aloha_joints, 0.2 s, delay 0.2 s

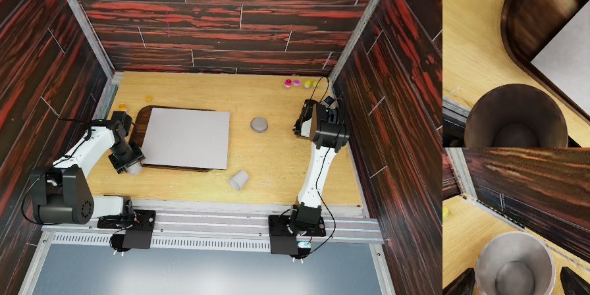R joints -10 133 65 45 39 15, 509 -499 35, 60 -74 -30, -78 -63 2, 88. L joints 0 72 45 -64 0 -38, 184 306 80, -1 0 -100, 63 -78 0, 58. Camera -190 -31 886, 50 1 -86, 3 -100 1
[0.005, 1.251, 0.793, -1.112, 0.008, -0.666, 0.64, -0.175, 2.318, 1.128, 0.790, 0.686, 0.255, 0.97]

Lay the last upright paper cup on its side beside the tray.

[-0.656, 1.318, 0.833, -1.093, 0.001, -1.443, 0.60, -0.191, 2.357, 1.183, 0.782, 0.667, 0.243, 0.97]
